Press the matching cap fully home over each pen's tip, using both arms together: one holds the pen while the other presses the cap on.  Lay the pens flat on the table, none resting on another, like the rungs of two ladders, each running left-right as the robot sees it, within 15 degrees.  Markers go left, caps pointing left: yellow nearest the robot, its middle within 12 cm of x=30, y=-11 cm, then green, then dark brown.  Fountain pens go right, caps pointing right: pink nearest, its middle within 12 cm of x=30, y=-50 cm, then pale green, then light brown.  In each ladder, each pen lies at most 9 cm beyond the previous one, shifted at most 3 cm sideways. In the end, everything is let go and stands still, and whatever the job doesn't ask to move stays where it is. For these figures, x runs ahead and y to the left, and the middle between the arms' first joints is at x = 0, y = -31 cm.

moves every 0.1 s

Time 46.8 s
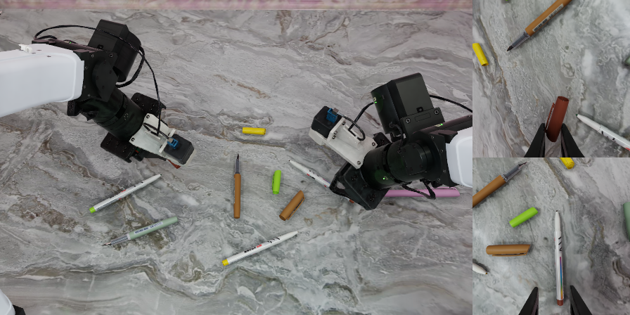C557 R539664350461587532563500578029 L470664363542590507449530420015

L516485506503503493490
L516485507503503493490
L516485507503503493490
L516485507503502492490
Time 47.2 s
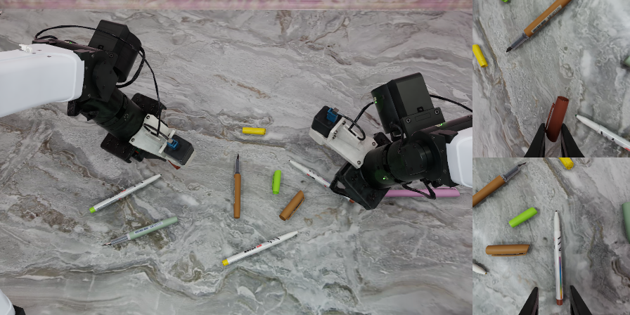C557 R539664350462587532563499578029 L470664363543590507448530420015

L516485508503502492490
L514487507503502493490
L510490506503501495490
L505495503502500497490
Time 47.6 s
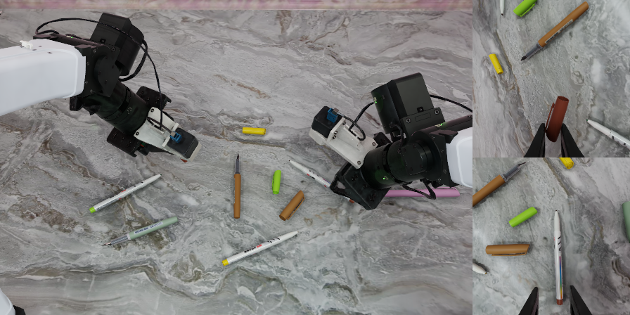C557 R539664350462587532563499578029 L473661365548588507448535422015

L502497502
L500498501
hold
hold
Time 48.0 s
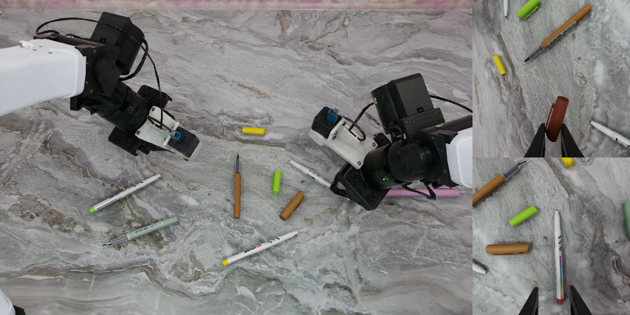C557 R539664349462587532563500578029 L474660365549587508449536422015

hold
hold
R498507503500499500493
R496514507500498500493
R494522511500498500495
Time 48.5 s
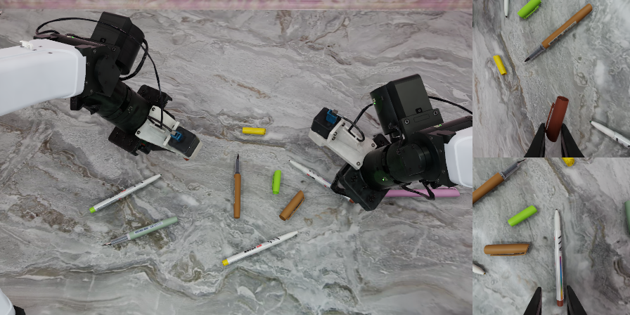C557 R539666350462587531563500578023 L474660365549587508449536422015

R492527513
R492524512502497501500
R493520511503498502500
R494512509503498502500 L499502499
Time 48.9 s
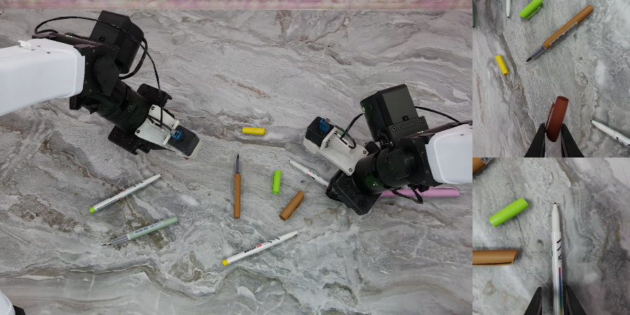C557 R538673351463588529563501578022 L474660365549587509449537422015

R495507508503498502500 L499502499
R495502506503498502500 L499502499
R496503504502498501500 L499502499
R496504502 L499502499
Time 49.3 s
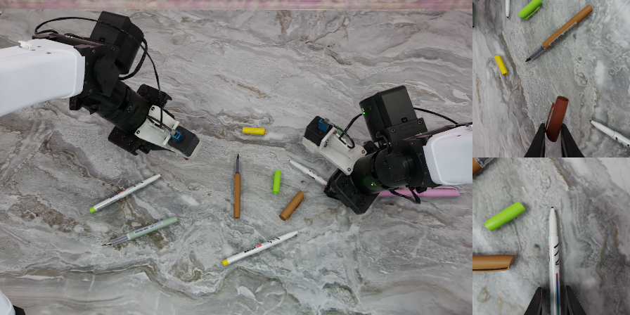C557 R538674353462587531563500578022 L474660365549587508449536422015

R497504502
R497503501
R498502500
R499502499499498500478
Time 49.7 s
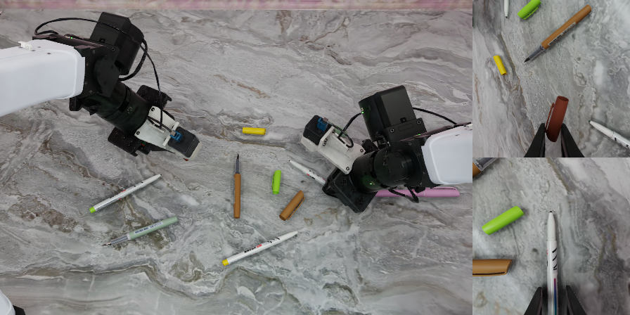C557 R537674354461586532562499578016 L474660365549587508449536422015

R499502498498499500478
R500497498499499500492
R501492498498500500492
R501478498498500500492
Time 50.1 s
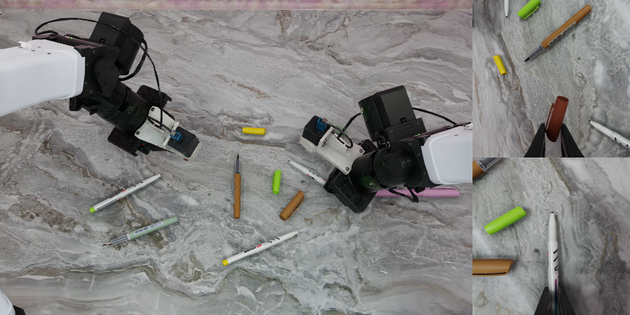C557 R537674353461587531561499579009 L474660365549587508449536422015

R501463498
R500464500
R495456501500500502492
R492456497497500502492
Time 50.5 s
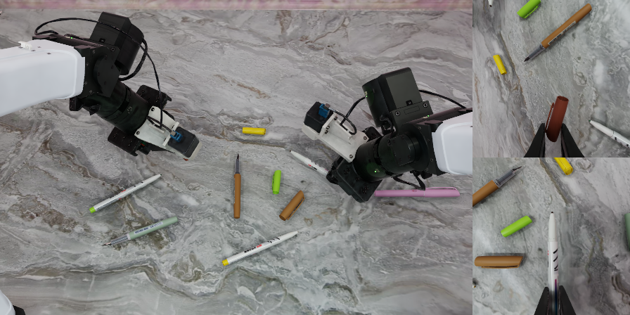C557 R537665354461587530561500579009 L474660365548587508449536422015

R490454495495500503492
R476460491492500507492
R466471485488501510492
R468483483487501509492
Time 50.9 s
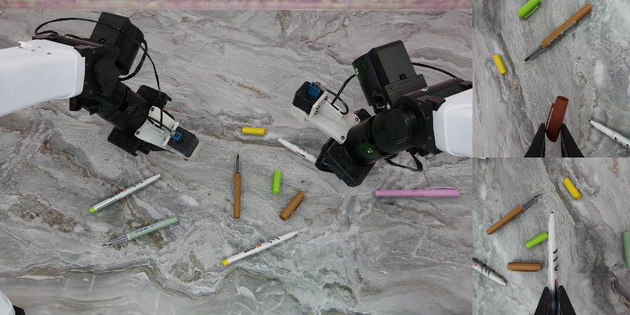C557 R529655352456586525559507580009 L474660365548587508449536422015

R466493483484502510492
R464499486482503511492
R461502486481503513492
R459502487481502515492
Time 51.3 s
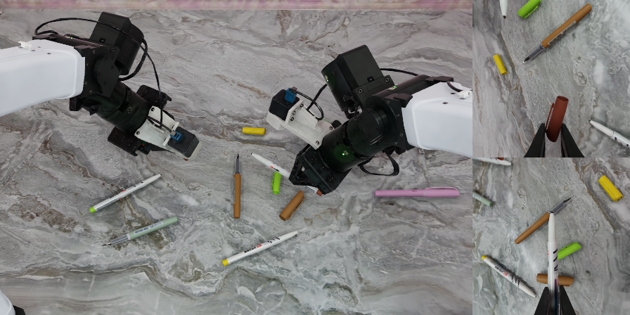C557 R520659347449586510558526577009 L474660365548587508449536422015

R460499492482503516492
R460496497483502517492
R468490501488502514492
R470487503490502514492
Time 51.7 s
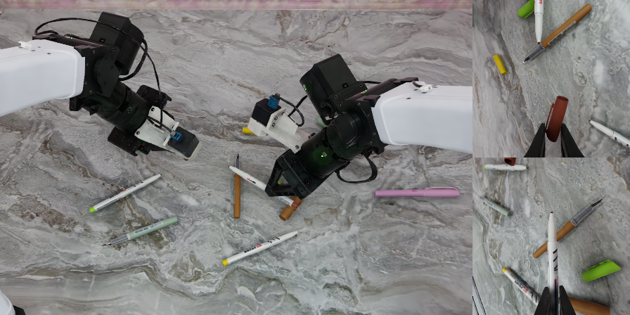C557 R511663345440580497555544571009 L474660365548587508449536422015

R472486503490501513492
R472487503490501512492
R477488503492501510492
R480487502494501509492
